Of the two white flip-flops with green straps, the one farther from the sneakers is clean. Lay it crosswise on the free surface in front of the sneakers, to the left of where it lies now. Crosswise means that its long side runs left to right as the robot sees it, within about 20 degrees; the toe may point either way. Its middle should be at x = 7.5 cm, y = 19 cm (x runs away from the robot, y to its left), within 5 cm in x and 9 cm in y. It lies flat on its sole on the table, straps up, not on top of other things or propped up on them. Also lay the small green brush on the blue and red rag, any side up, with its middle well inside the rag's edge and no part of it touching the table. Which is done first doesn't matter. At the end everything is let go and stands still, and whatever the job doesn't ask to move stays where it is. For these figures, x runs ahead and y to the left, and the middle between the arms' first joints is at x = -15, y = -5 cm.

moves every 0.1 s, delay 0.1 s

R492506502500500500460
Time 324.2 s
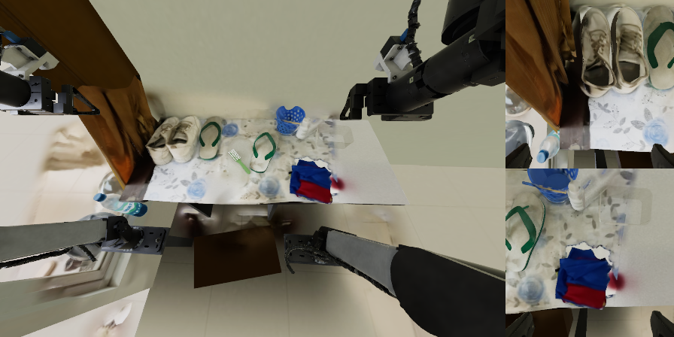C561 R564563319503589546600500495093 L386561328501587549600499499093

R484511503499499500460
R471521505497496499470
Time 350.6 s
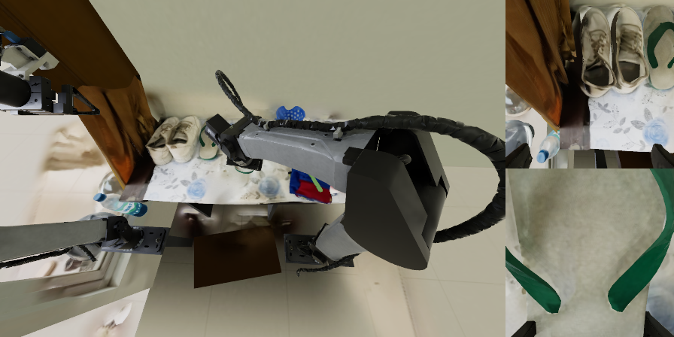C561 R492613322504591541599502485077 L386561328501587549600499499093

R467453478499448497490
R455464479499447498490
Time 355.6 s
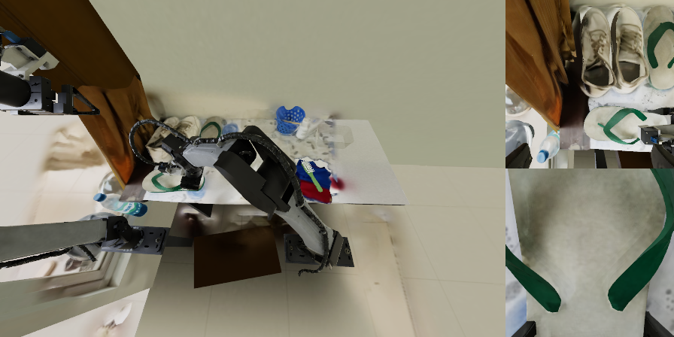C561 R432638312461592502504499600077 L386561328501587549600499499093

R501502498499499500515
R501502497
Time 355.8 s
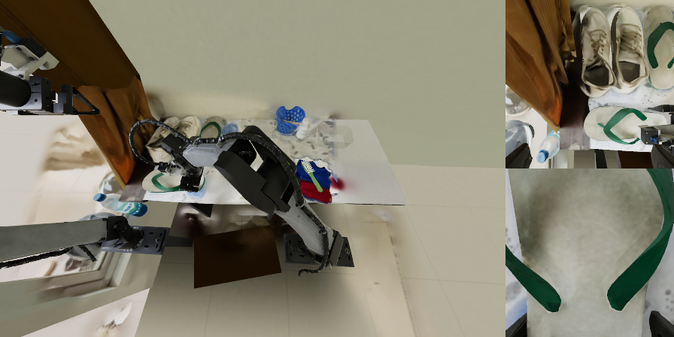C561 R432638312460592503504499600092 L386561328501587549600499499093

R502503497
R502503497
R505497498
R508492497
R513481497
R517469497
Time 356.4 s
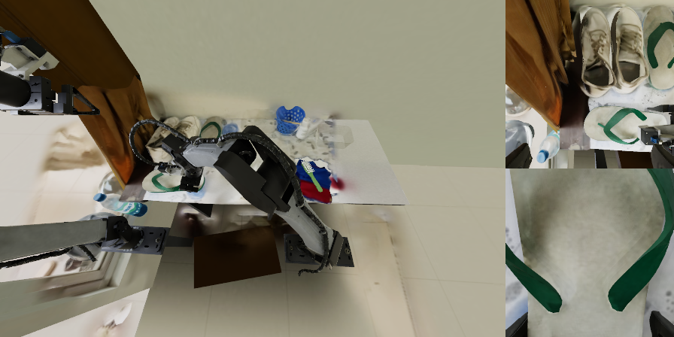C561 R432638312460592502503499600092 L386561328501587549600499499093

R522454497
R523442498
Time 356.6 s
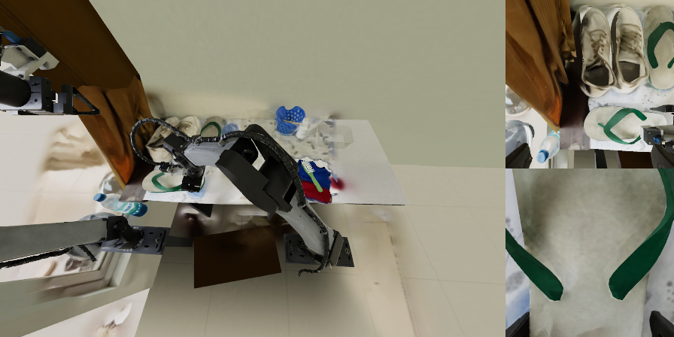C561 R434637312462592501503500600092 L386561328501587549600499499093

R523441497
R523448496
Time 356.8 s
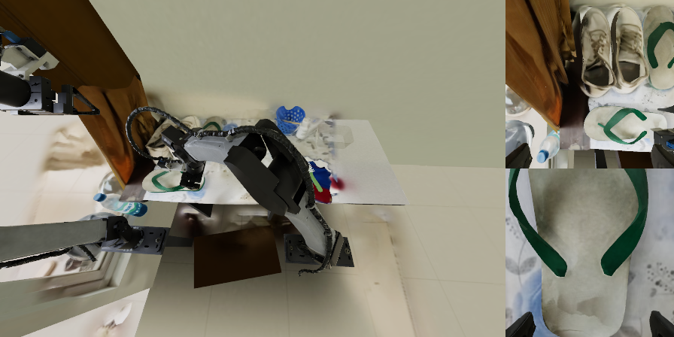C561 R437629313460592502504499600092 L386561328501587549600499499093

R520461494
R517468494
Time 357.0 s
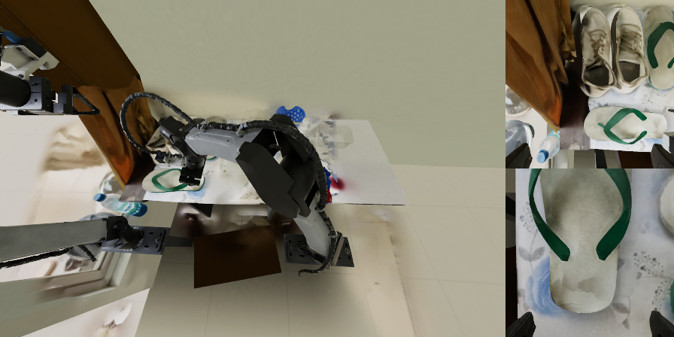C561 R440622313460592502504499600092 L386561328501587549600499499093

R511474495
R507477497
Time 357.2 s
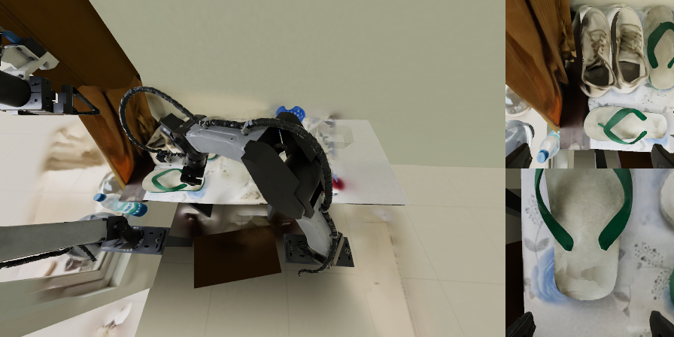C561 R442621312462592501504500600092 L386561328501587549600499499093

R503478499
R501478499501499503500
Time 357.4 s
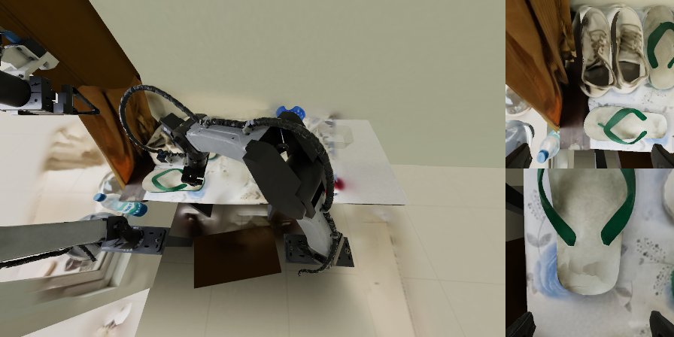C561 R443621312463593500503501600092 L386561328501587549600499499093

R501478500501499503500
R501478500501499503500
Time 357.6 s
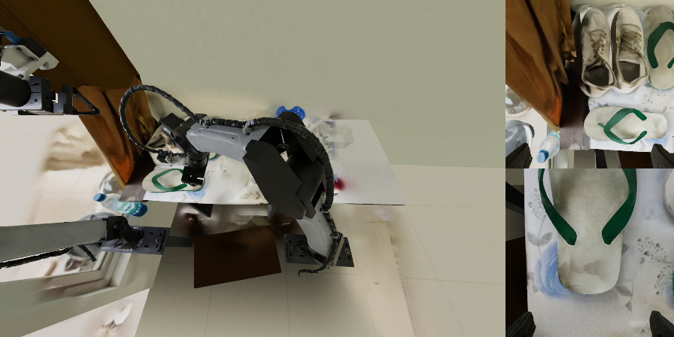C561 R443621311463593500503501600092 L386561328501587549600499499093

R501478501501500503500
R500478500501500503500
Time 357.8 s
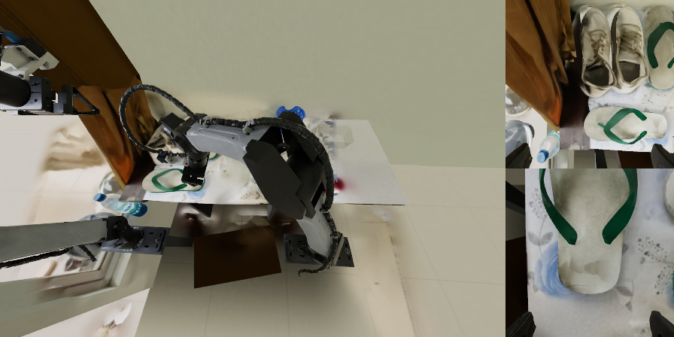C561 R443621311463593500503501600092 L386561328501587549600499499093

R500478500501500503500
R500479500501500503500
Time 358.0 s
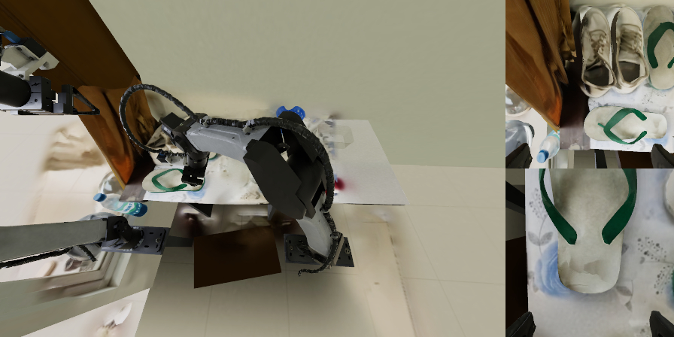C561 R443620311463593500503501600092 L386561328501587549600499499093

R500479500501500503500
R501480500501500503500
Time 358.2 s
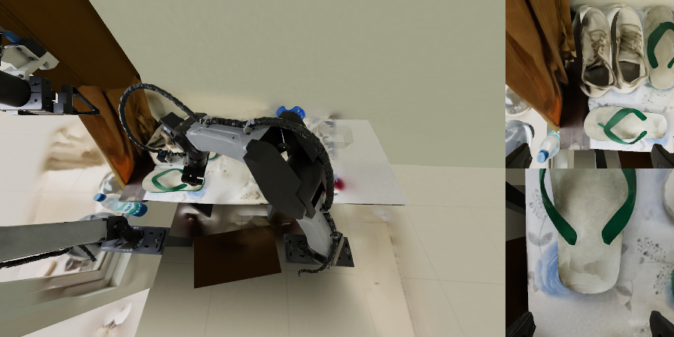C561 R443620311463593500503501600092 L386561328501587549600499499093

R501480500501500503500
R500480500501500503500
R501480500501500503500
R501480500501500503500
R501480500501500503500
R501480500501500503500
R501480500501500503500
R500481500501500503500
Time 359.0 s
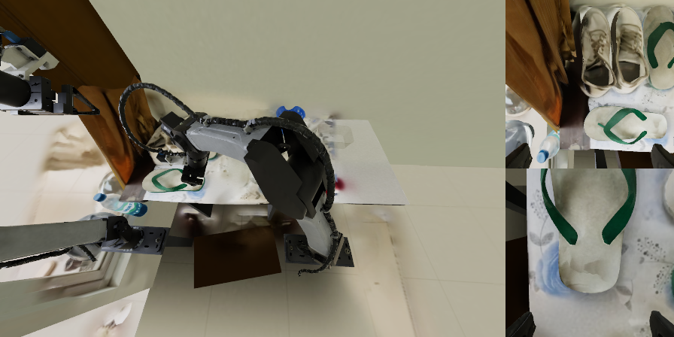C561 R443619311463593500503501600092 L386561328501587549600499499093

R499486500
R499494500
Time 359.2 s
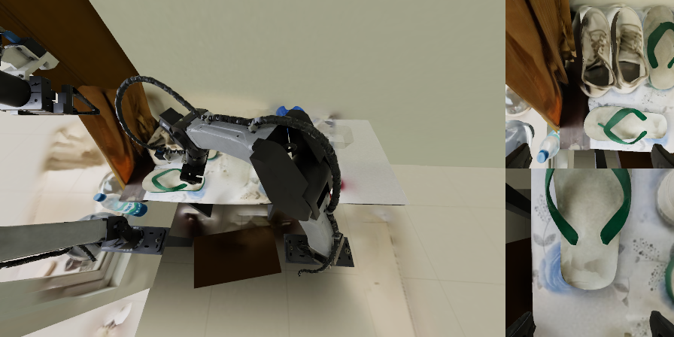C561 R443616312461592501503501600092 L386561328501587549600499499093

hold
R501502499
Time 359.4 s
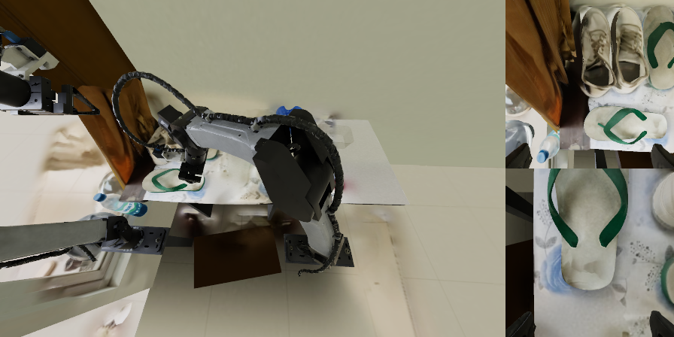C561 R443615312460592501503500600092 L386561328501587549600499499093

hold
hold
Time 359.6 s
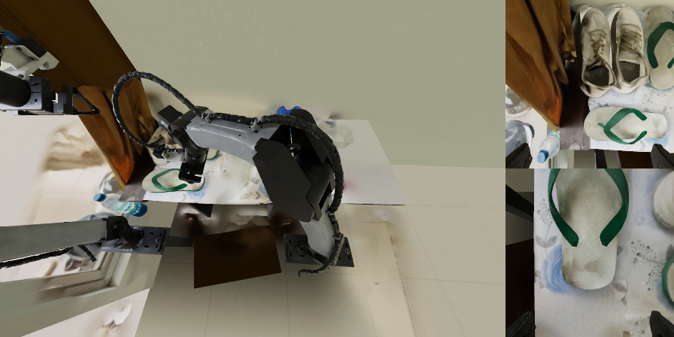C561 R443615311460592501503501600092 L386561328501587549600499499093

hold
hold
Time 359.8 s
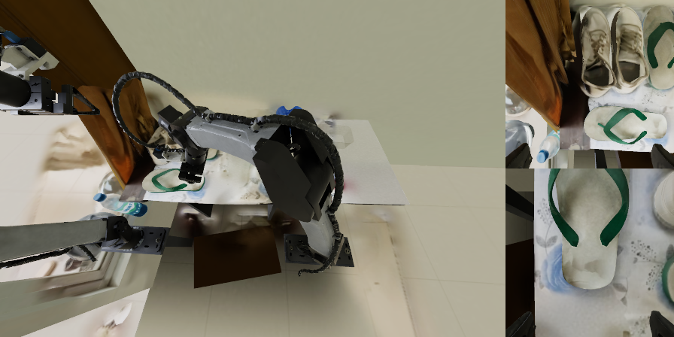C561 R443615311460592501503501600092 L386561328501587549600499499093

hold
hold
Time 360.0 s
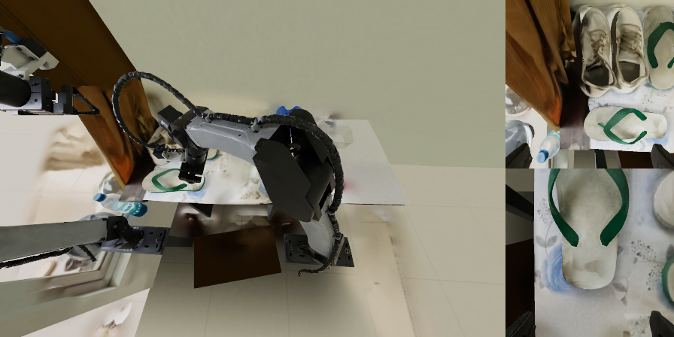C561 R443615311460592501503501600092 L386561328501587549600499499093

hold
hold
